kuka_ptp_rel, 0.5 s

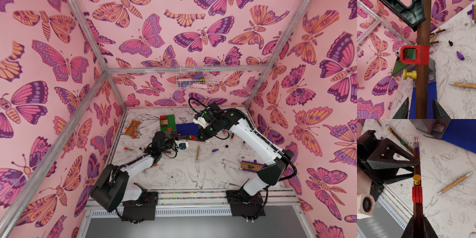R joints 37 94 102 -76 -22 9, 251 -39 261, 5 51 -86, 53 -74 -41, 12. L joints -30 76 33 28 33 56, 286 32 199, 43 -88 -21, -67 -15 -72, 29. Camera -121 73 886, 64 0 -77, -2 -100 -1

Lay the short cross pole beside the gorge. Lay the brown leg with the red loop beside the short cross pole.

R: GRIP(0.0)
L: PTP_REL {A1 2.73, A2 -4.93, A3 -1.76, A4 -3.77, A5 2.85, A6 0.89}
L: GRIP(30.2)
